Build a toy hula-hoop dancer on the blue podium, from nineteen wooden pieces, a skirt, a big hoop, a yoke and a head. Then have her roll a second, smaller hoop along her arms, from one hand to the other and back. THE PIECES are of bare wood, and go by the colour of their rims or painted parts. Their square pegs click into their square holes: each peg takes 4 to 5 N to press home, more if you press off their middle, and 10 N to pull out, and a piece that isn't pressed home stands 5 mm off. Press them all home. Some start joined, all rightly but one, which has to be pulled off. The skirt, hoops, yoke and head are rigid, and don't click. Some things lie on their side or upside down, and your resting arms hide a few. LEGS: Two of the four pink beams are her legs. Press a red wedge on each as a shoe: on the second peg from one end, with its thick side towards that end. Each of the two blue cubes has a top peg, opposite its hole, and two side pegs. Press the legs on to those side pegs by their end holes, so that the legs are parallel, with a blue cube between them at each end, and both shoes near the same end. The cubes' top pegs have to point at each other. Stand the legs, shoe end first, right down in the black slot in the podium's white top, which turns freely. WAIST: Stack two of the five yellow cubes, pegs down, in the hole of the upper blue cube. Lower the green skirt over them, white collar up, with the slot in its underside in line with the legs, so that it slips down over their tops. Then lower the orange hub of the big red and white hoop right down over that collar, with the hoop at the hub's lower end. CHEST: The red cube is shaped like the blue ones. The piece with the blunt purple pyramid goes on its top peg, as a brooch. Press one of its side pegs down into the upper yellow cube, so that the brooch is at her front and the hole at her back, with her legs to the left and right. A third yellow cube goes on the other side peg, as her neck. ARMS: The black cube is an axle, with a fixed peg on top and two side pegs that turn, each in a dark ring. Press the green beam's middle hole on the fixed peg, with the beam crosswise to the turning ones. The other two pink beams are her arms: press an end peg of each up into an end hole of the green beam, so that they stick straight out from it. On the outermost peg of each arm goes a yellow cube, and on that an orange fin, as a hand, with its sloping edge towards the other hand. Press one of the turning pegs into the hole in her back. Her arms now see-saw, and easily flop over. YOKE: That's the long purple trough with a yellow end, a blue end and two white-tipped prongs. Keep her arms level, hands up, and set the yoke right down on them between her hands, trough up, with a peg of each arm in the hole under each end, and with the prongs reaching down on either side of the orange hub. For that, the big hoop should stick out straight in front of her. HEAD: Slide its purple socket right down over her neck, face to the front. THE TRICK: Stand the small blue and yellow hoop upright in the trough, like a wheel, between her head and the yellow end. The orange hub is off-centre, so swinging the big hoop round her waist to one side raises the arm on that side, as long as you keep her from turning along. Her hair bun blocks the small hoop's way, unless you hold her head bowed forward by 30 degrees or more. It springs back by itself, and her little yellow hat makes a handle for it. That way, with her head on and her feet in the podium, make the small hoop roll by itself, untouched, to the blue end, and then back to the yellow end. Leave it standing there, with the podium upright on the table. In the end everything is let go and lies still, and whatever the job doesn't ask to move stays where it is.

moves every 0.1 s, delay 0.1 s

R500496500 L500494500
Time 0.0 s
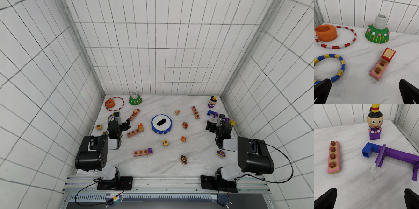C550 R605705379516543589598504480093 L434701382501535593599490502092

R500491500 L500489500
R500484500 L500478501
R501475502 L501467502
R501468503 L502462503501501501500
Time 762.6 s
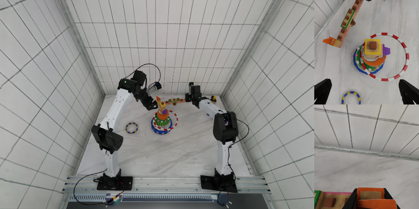C550 R563687434504558582599488504031 L490650378552581528546501411092

R466463499505491506490 L505490507504501495500
R460461494505489506490 L505490507504501495500
R457459491505487506490 L505490507504501495500
R460458490505488506490 L505490507504501495500
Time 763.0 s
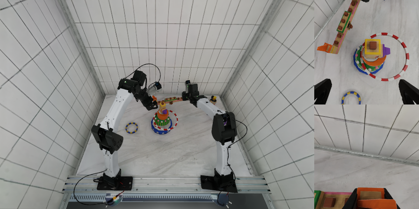C550 R554683434497557582599490511031 L490650378552581528546501411092

R461452488506487506490 L504491507504501495500
R461446487507487506490 L503492506503501496500
R467446487507488506490 L502494504502501498500
R466441484508487506490 L502496502
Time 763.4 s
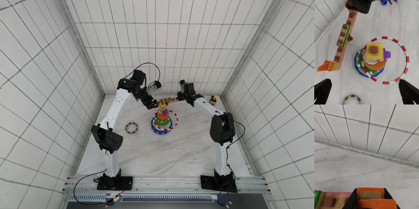C550 R543680431486558580597493522031 L491648379555578529546501411092

R465439481508487507490 L502497502
R469442482508488506490
R471443481508489506490
R475447481507490506490
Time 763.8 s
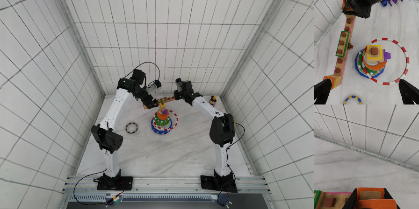C550 R533673428476556579595496532031 L491648380555578530546501411092

R480451482507491506490
R483453484507492506490
R488456488507493505490
R491458488507494505490
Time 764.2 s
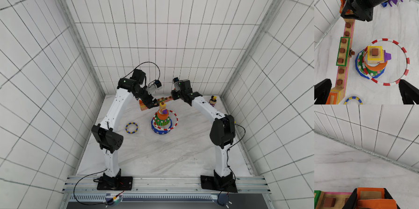C550 R528669424469556577592497538031 L491647380556578530545502411092

R492459487507495505490
R492459486507495505490
R492459485507495505490
R492464485506495504490
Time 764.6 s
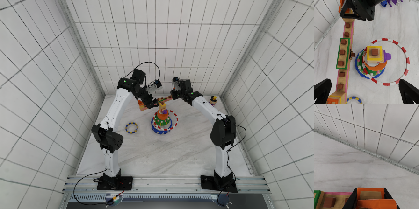C550 R526665423467554577591498541031 L491647380556578530545502411092

R495470485505495504490
R497474484505496503490
R498476486504496503490
R497474490505497503490
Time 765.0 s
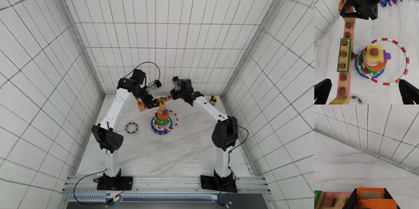C550 R526663420465554577591498542031 L491647380556578529545501411092

R496473492506497504490
R496473493506497504490
R497473493506497504490
R496472493506497504490
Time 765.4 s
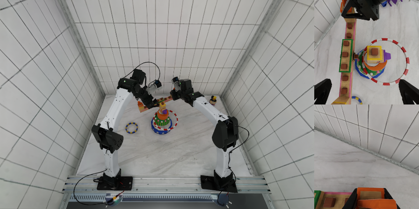C550 R526664420465554576590498543031 L491647380556578529545501411092

R496472493506497504490
R497472493506497504490
R497472493506497504490
R497472493506497504490
R497472493506498504490
R497472493506498504490
R497473495506498504490
R496478496505498503490
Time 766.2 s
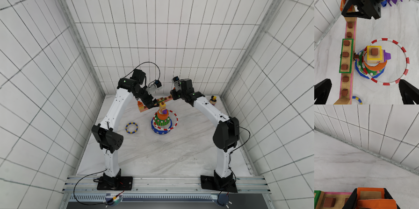C550 R526662419464553577590499543031 L491647380556578529545501411092

R496483497504498503490
R497483498504498503490
R497483498504498503490
R497483498504498503490
R497483498504499502490
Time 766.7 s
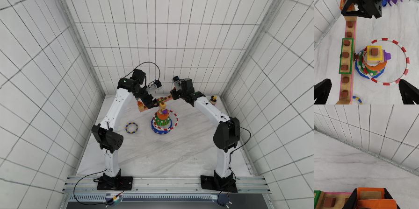C550 R525661418463553577590499544031 L491647380556578529545501411092

R497483498504499502490
R498483498504499502490
R498483498504499502490
R498483498504499502490
R498483498504499502490
R498483498504499502490
R501484497504499503490
R504485497503500503490
R504490498502500503490
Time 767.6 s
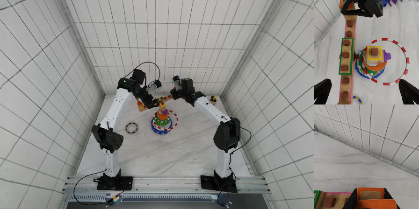C550 R525659418462551577590499544031 L491647380556578529545501411092

R505497498
R505503498499500502490
R506506497498500502490
R506503496499500503490
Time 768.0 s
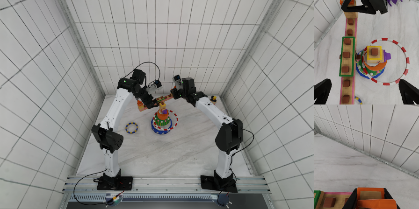C550 R525657416461550577589499545031 L491647380556578529545501411092

R506501498499501503490
R506499500500501503490
R505498503500502503490
R505500503500502503490
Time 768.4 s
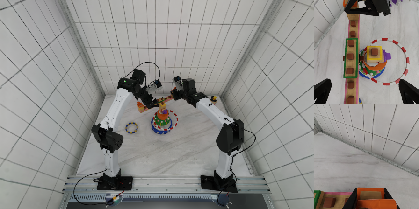C550 R525657415460550577589500546031 L491647380556578529545501411092

R506500503500502502490
R506500503500502502490
R506500503500502502490
R506500503500502502490
R506500503500502502490
R506500503500502502490
R506500503500502502490
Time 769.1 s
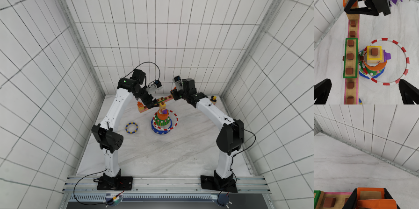C550 R525657415460550577589500546031 L491647380556578529545501411092

R505500503
R503500502
hold
hold
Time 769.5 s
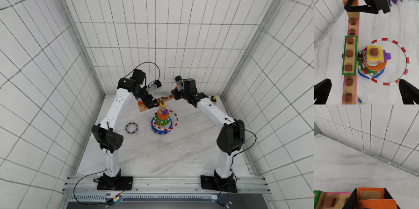C550 R527657415461549578589501545031 L491647380556578529545501411092

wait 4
R500501499
R501501498
R501501498
R501500498
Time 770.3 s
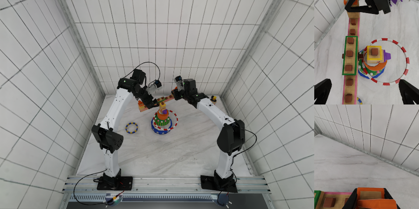C550 R527657415460549577589502545031 L491647380556578529545501411092

R501499498
R502499498
R502500499
R501500499
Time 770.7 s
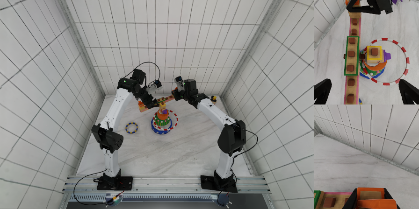C550 R527657414460549577589502545031 L491647380556578529545501411092

hold
R502501500
R501500500
hold
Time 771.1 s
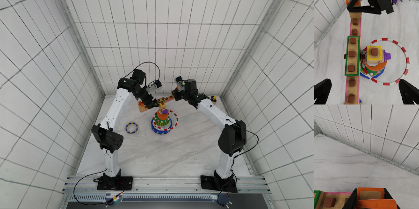C550 R527657414460549577589502545031 L491647380556578529545501411092

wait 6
R502500500
R502500499
R502500498
R502500498
R501500498
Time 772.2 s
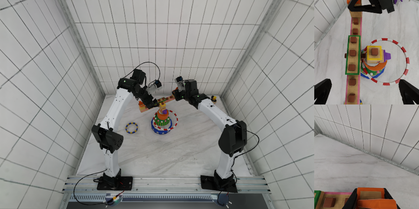C550 R528657414460549578590502545031 L491647380556578529545501411092

R501501498
R502502497
R502502496
R502502495
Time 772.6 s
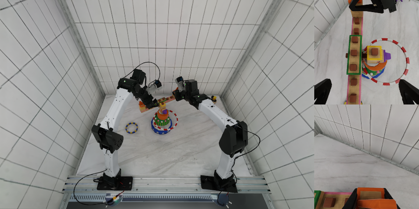C550 R529657413460549578590502544031 L491647380556578529545501411092

R502501495
R501502496
R501502498
R500502499
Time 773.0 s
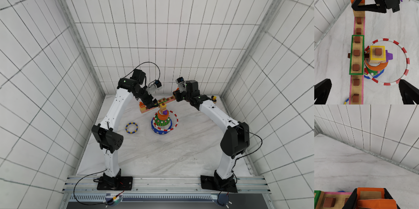C550 R529657411460549578590502544031 L491647380556578529545501411092

R500503500
R500503500
R500502499
R500502499
R500502500
R500503500
R500503500
R500503499
R500502500
R500502499
R499503498500500501490
R498503497502500502490
R497502496
R496499496
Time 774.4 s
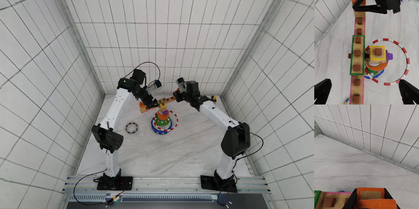C550 R530657411460547578590503544031 L491647380556578529545501411092

R498501499
R501503501
R501504501
R500502500
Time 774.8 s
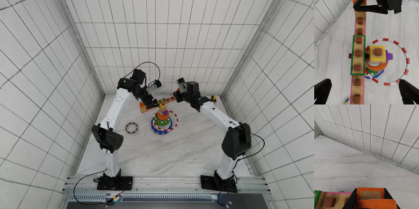C550 R530657411460546579590503544031 L491647380556578529545501411092

R500502499
R500501499
R501500499
R500501499
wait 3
L505505501
L510509502501500500500
L509510503
L509511502
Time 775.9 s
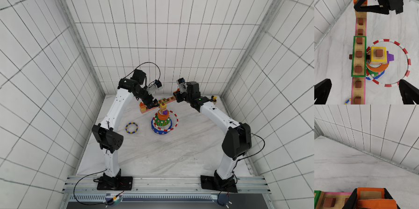C550 R530657411460546579590503544031 L492649381556578529545501411092

L508507503
L507508503502499500500
L506507502
L504504502
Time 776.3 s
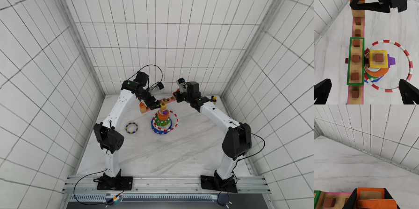C550 R530657410460546579590503544031 L495653382556578528544501410092

L504501502503499500500
L504501501503499500500
L504504500
L503501499
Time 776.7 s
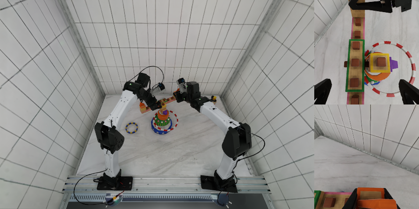C550 R530657410460546579590503544031 L497655383557577529544501410092

L501497499503499500500
L499495499503499500500
L498495498
L498495497
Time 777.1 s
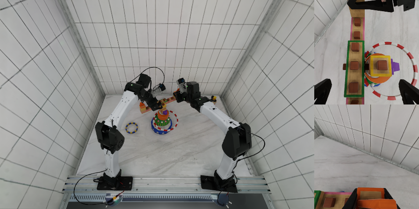C550 R530657410459546579590503544031 L498656383557577529544502410092

L498494496
L498494496
L498495496
L498495496
L498495496
L498494496
L498494496
L498493496
L498494496
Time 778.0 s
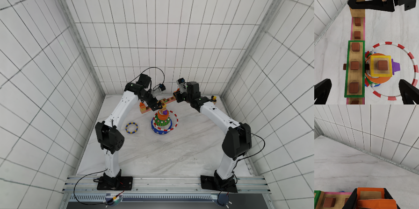C550 R530657410459546579590503544031 L498657383557577529544502410092

L503500499
L507505501
L507505501
L508506502
L507507504
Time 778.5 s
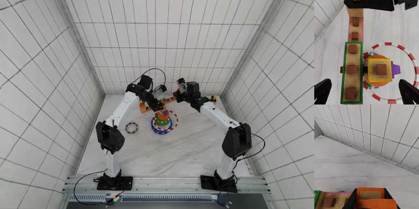C550 R530657410459546579590503544031 L500659383557577529543502410092

L507508505
L506508504
L505508505
L505510505
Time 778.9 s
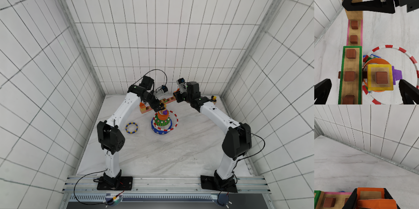C550 R530657410459546579590503544031 L502660384557576530544503410092

L505512505
L506514505
L505515504
L503513504
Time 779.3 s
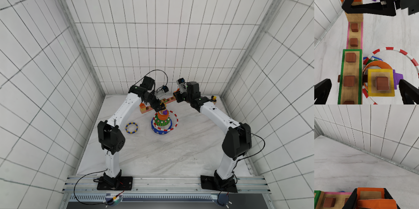C550 R530657410459546579590503544031 L503660385558576531544504410092

L501512503
L501512502
L501512502498498502500
L501511502
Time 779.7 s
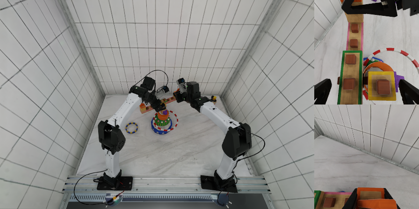C550 R530657410459546579590503544031 L503661385557576532544504410092

L501508502
L500507501
L500507501
L500507501
L500506501
L500506501
L500506501
L500506501
L500506501
L500506501
L501506501
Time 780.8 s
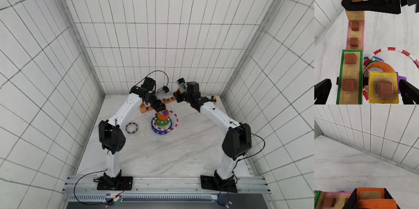C550 R530657410459546579590503544031 L503662386556576532545504411092

L501503500
hold
hold
hold
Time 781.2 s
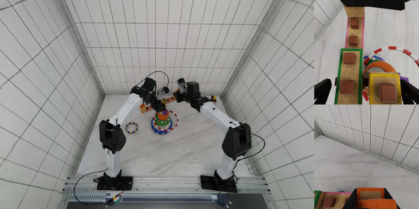C550 R530657410459546579590503544031 L504664386556577531545504411092

L499499500500500500495
L498499501501500499495
L498499501500500500494
L498498501500500500494
L498496501501500499494
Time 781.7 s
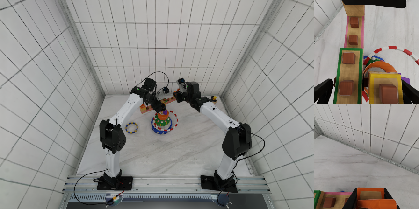C550 R530657410459546579590503544031 L504664386555577531545503411085

L498496501501500499494
L498496501501500499494
L498496500501500499494
L498496500501500499494
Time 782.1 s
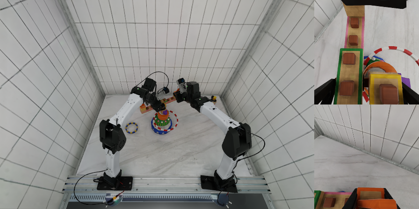C550 R530657410459546579590503544031 L504664386556577531545503411078

L499496499500501500494
L499495499501501500494
L499495499500501500494
L498495499500500500494
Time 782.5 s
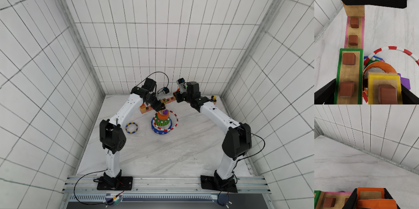C550 R530657410459546579589503545031 L504665386556577531545504411069

L499495499500500499494
L499495499500501499494
L499495499501501499494
L499495499501501499494
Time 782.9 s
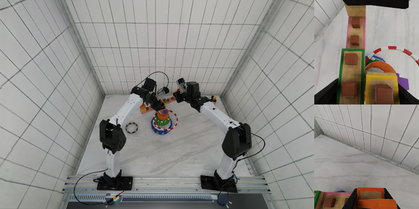C550 R530657410459547578589502545031 L504665386555577532546503411065

L500495498501501499495
L500495498500501499516
L500495498500501500516
L499491498500501500511
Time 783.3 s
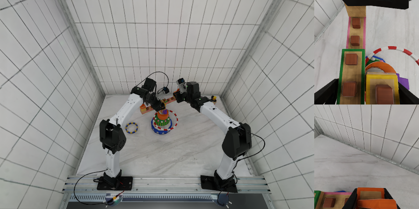C550 R530657410459547578589502545031 L504665386555577532546504411074

L498488498
L497482498
L497480498
L496480497
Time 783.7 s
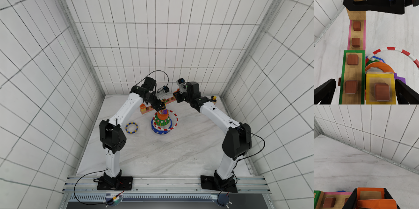C550 R530657410459547578589502545031 L504662386556577532546504411079

L496481496
L496483495
L495483495
L494483494
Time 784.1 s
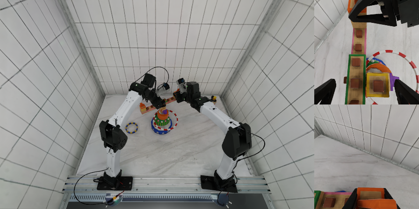C550 R530657410459547578589503545031 L504656386556576533546504411079

L493483494
L489479491499502499476
L485475489499502497476
L477467486499501494487
